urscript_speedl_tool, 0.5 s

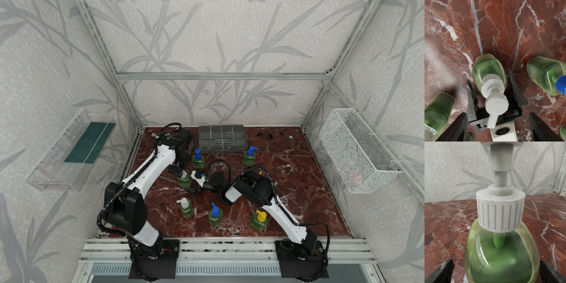R -141 840 423, -97 3 25, 25 0 97, 82. L -150 718 424, -4 98 21, 43 -17 88, 59. Camera 886, -1 77 64, 100 1 0

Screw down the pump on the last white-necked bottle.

speedl(in_tool([0.000, 0.000, 0.000, 0.00, 0.00, 0.00]), a=5) # right
rq_move(33) # right
speedl(in_tool([0.000, 0.001, -0.001, 0.00, 0.01, 0.00]), a=5) # left
rq_move(91) # left
